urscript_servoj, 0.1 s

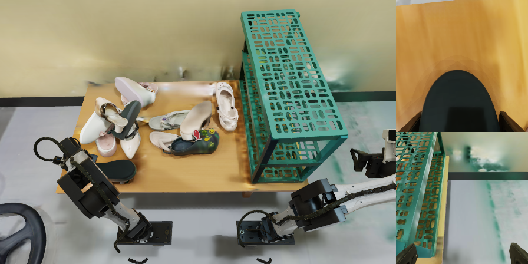R joints -80 92 98 -81 -55 -72, 192 -510 304, 84 0 -55, 0 -100 1, 93. L joints 44 98 54 -23 -8 -36, 249 504 27, 18 37 -91, 98 -17 13, 73. Camera -118 0 981, 50 2 -87, 0 -100 -2
servoj([-1.3885, 1.5976, 1.7126, -1.4086, -0.9673, -1.2537]) # right
rq_move(0) # right
servoj([0.7678, 1.7116, 0.9413, -0.3991, -0.1373, -0.6224]) # left
rq_move(55) # left

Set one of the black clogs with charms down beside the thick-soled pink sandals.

servoj([0.7862, 1.7122, 0.9533, -0.3410, -0.1403, -0.6110]) # left
rq_move(169) # left
